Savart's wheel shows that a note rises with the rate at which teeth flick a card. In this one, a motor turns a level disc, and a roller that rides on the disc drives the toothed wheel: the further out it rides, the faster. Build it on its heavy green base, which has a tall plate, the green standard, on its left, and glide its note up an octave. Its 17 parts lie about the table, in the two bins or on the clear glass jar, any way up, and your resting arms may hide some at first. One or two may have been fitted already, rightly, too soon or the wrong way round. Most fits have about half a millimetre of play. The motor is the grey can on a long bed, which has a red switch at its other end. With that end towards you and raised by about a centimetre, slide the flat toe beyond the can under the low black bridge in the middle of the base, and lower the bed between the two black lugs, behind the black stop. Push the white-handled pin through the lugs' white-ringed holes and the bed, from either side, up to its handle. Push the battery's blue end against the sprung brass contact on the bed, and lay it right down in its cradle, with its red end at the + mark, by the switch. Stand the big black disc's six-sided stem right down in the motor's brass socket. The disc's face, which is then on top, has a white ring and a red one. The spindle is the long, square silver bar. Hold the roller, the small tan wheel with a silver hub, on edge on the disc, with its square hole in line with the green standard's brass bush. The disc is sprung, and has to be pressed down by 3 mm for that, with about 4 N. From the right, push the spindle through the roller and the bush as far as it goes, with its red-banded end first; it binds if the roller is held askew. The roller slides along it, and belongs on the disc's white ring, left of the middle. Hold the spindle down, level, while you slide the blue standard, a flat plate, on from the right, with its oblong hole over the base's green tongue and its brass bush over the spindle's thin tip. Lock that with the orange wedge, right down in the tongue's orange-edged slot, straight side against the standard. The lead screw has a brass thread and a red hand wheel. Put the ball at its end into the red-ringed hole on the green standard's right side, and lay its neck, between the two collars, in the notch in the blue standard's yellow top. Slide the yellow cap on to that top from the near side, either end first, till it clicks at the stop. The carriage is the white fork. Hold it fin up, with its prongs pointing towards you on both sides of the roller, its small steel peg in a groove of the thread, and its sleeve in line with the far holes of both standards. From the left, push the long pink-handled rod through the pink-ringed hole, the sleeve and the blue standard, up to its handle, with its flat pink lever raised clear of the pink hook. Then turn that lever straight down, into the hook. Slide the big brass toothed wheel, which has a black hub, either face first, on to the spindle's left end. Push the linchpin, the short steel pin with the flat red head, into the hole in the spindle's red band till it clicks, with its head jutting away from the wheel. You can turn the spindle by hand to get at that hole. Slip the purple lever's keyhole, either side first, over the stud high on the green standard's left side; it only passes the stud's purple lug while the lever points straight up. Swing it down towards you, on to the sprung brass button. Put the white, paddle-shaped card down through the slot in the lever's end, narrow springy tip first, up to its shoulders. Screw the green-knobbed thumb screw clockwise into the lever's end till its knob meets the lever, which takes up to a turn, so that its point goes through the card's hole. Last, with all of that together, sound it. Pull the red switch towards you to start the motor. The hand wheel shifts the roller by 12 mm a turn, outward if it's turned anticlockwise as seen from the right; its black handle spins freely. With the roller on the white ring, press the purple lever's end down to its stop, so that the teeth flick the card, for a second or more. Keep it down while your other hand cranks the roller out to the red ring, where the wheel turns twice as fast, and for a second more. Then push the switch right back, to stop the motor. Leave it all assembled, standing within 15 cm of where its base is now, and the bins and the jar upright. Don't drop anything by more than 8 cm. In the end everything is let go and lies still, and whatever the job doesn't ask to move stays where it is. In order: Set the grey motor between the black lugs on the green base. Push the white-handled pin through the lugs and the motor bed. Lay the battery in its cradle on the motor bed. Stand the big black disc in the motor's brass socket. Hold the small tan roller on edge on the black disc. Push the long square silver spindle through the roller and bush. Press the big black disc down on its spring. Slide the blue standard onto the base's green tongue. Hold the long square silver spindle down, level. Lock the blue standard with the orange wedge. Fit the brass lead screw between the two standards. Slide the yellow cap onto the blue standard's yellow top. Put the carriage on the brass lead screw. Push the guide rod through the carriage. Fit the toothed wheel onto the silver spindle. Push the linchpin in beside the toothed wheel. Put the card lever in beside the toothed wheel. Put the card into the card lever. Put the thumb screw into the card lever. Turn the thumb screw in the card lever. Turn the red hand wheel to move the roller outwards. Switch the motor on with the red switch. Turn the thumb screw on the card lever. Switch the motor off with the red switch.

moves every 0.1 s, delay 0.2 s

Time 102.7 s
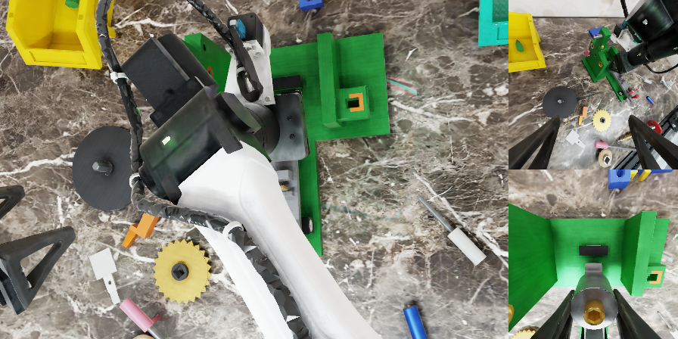C571 R452657276504597524600495504050 L400625251548572550586473457094

R499499498
hold
R499502499
R500502499
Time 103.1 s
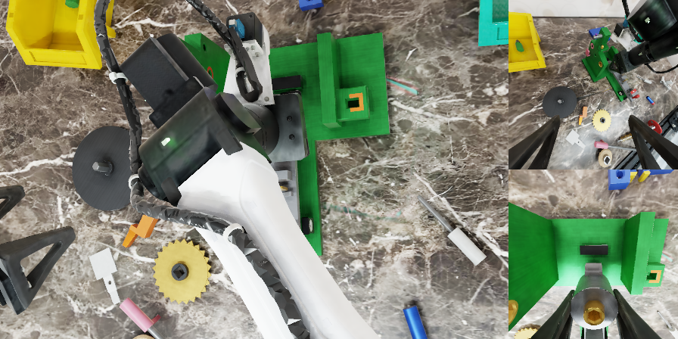C571 R452656276503597524600496504050 L400625251548572550586473457094

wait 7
R500503501
R500506500
R500508501
R500509501
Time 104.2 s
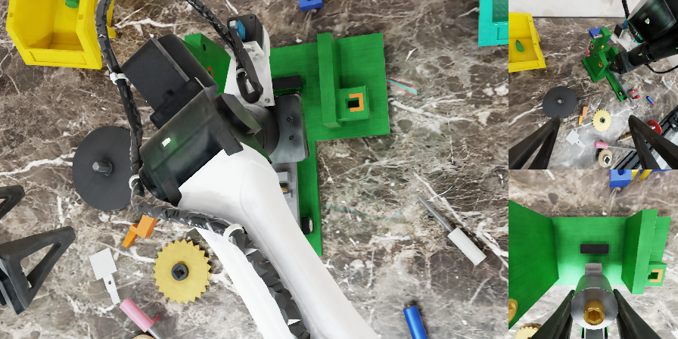C571 R452657276502597524600496504050 L400625251548572550586473457094

R499508502
R500509502
R500510502
R500510502
